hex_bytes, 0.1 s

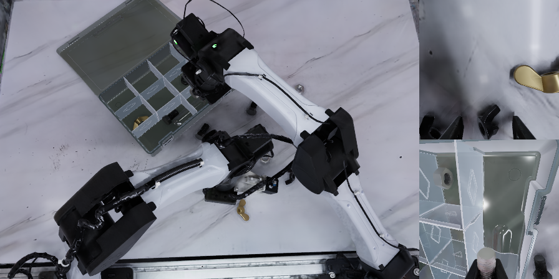R -23 824 415, -18 96 21, 65 28 -70, 15. L 26 883 192, 1 100 0, -13 0 -99, 51. Camera 901, 0 94 33, 100 0 0

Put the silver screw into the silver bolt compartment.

7F5813844800800800FFF8107F87FD7FC8187F7736
